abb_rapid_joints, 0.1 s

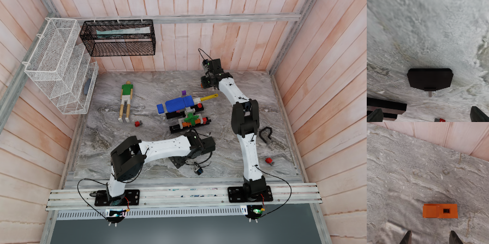R joints 13 141 126 -33 -3 -5, 618 -145 81, 62 21 -76, 33 -94 1, 38. L joints -68 113 86 -69 -21 69, 181 7 63, 29 23 -93, -65 76 -1, 88. Camera -148 -5 966, 49 0 -87, -2 -100 -1
T_ROB_R: MoveAbsJ [13.1,141.4,125.6,-32.9,-3.5,-4.6], vmax, fine, tool0;
T_ROB_R: g_MoveTo 38.1;
T_ROB_L: MoveAbsJ [-68.4,113.1,85.9,-69.0,-21.0,69.1], vmax, fine, tool0;
T_ROB_L: g_MoveTo 88.0;

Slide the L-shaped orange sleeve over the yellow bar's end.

T_ROB_R: MoveAbsJ [12.3,143.3,124.6,-30.3,-5.7,-3.0], vmax, fine, tool0;
T_ROB_R: g_MoveTo 38.8;
T_ROB_L: MoveAbsJ [-66.5,115.1,83.3,-67.1,-23.1,70.4], vmax, fine, tool0;
T_ROB_L: g_MoveTo 87.8;
